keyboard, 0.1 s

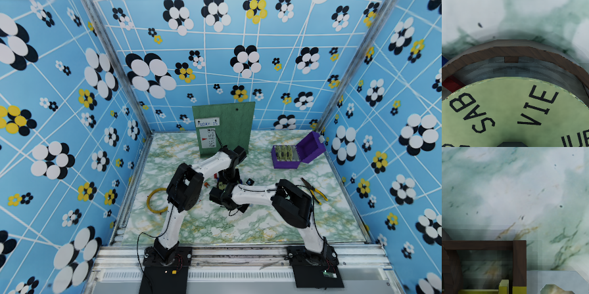R 101 868 376, 38 81 45, 76 0 -65, 15. L 29 844 453, 2 100 2, 100 -2 7, 26. Camera 893, -1 77 64, 100 2 0

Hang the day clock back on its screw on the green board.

R> x15 L> f2 x26
